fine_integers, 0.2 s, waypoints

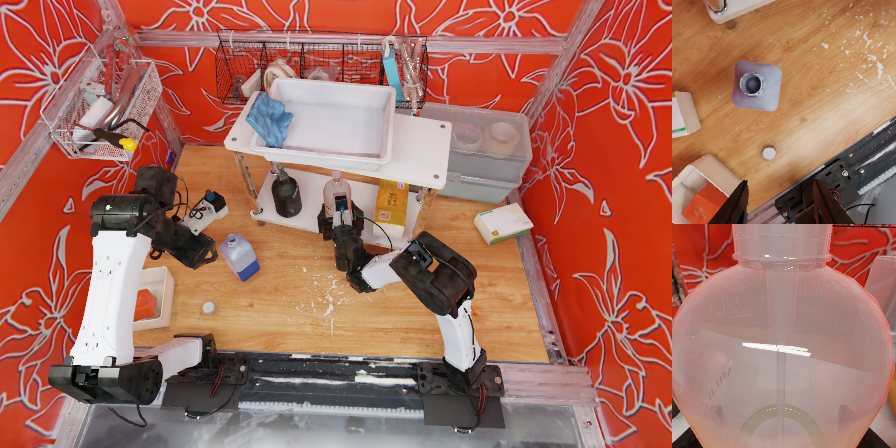R 408 3 130, 98 16 -9, 17 -99 2, 74. L 189 279 253, 26 -20 -94, -56 -83 2, 43. Camera -173 -21 932, 55 3 -84, 5 -100 0
40834,291,12965,-22349,-2060,-20537,7397,18874,27872,25317,28614,-8640,4732,4340

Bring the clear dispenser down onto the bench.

31736,-1786,14360,-22140,-2041,-20520,3268,18911,27836,25310,28591,-8618,4707,4405
